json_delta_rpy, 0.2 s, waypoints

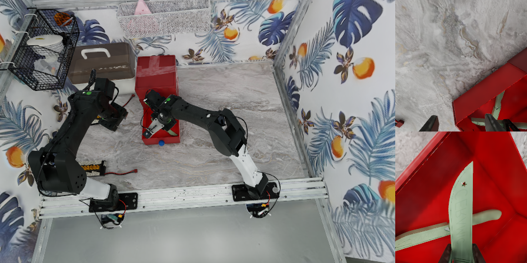R 333 96 71, 23 30 -93, 65 66 37, 18. L 309 258 153, 22 -2 -98, 80 -57 19, 48. Camera -147 -48 909, 45 -3 -89, -7 -100 -1

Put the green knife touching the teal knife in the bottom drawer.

{"right": {"position": {"x": 7.8, "y": 2.1, "z": -26.4}, "rotation": {"roll": 0.4, "pitch": -1.5, "yaw": -0.6}, "grip": 0.00}}
